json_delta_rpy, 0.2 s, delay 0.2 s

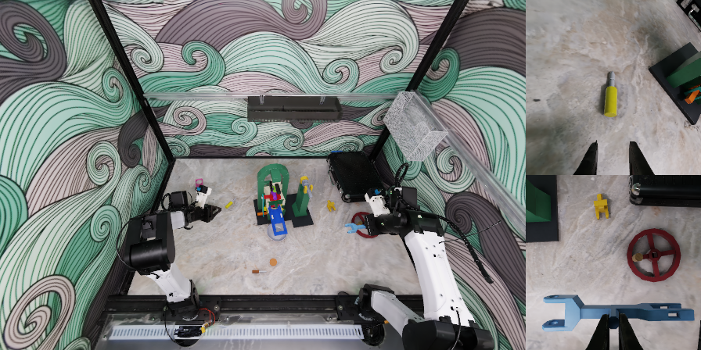R 235 -321 190, 46 6 -89, 13 -99 0, 10. L 378 261 53, 55 -61 -57, -46 -79 41, 28. Camera -126 57 887, 64 0 -76, 0 -100 0

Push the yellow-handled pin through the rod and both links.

{"right": {"rotation": {"roll": 0.1, "pitch": 0.1, "yaw": -0.1}, "grip": 0.00}, "left": {"position": {"x": 1.6, "y": -2.3, "z": -3.3}, "rotation": {"roll": 0.0, "pitch": 0.1, "yaw": 0.0}, "grip": 0.29}}
